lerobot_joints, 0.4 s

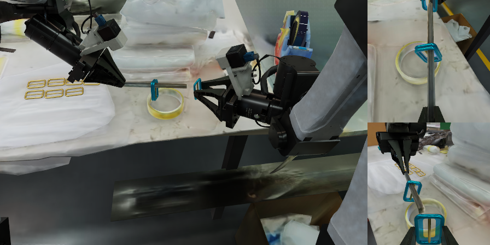R joints 5 110 28 68 -54 -13, 356 -61 91, 49 86 -15, 87 -50 1, 28. L joints 2 131 102 -77 51 110, 391 117 81, -15 -79 -60, -98 17 1, 7. Camera -74 -12 484, 66 -2 -75, 0 -100 3
{"right_j1.pos": 5.4, "right_j2.pos": 110.5, "right_j3.pos": 27.8, "right_j4.pos": 68.0, "right_j5.pos": -54.0, "right_j6.pos": -12.9, "right_grip.pos": 30, "left_j1.pos": 2.4, "left_j2.pos": 131.4, "left_j3.pos": 101.6, "left_j4.pos": -77.0, "left_j5.pos": 50.9, "left_j6.pos": 110.2, "left_grip.pos": 8}

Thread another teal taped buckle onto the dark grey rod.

{"right_j1.pos": 6.5, "right_j2.pos": 110.5, "right_j3.pos": 28.2, "right_j4.pos": 68.6, "right_j5.pos": -52.8, "right_j6.pos": -13.2, "right_grip.pos": 0, "left_j1.pos": 2.4, "left_j2.pos": 131.4, "left_j3.pos": 101.6, "left_j4.pos": -77.0, "left_j5.pos": 50.9, "left_j6.pos": 110.2, "left_grip.pos": 0}
